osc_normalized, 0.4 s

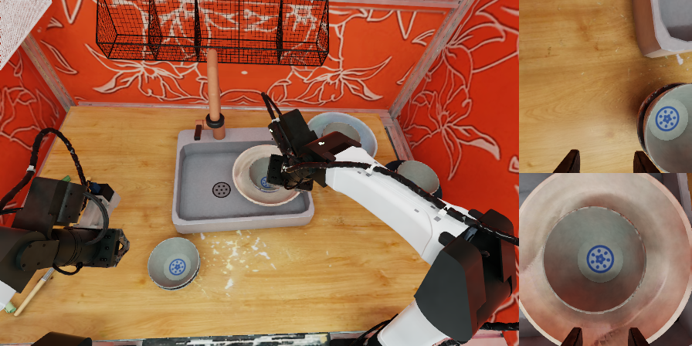R 371 -104 141, 41 12 -90, -10 -98 -18, 33. L 205 249 140, 34 -18 -92, -12 -98 14, 39. Camera 0 0 717, 56 -7 -83, -3 -100 7

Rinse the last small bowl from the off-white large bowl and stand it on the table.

[0.136, -0.128, 0.003, -0.003, 0.007, -0.016, 0.28, -0.100, -0.132, -0.026, -0.084, 0.047, 0.126, 0.18]
